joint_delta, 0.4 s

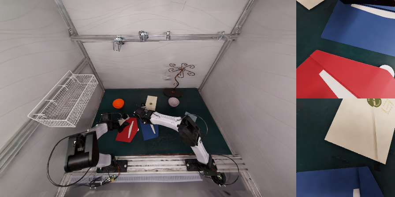R joints 56 128 101 -41 33 38, 359 67 72, 64 -4 -77, 14 -98 17, 61. L joints 11 86 33 -15 50 60, 287 226 60, 38 -71 -60, -87 -49 3, 0. Camera -55 59 801, 64 -1 -77, -2 -100 0

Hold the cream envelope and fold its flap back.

R439496502534424439499 L425676711389571619500
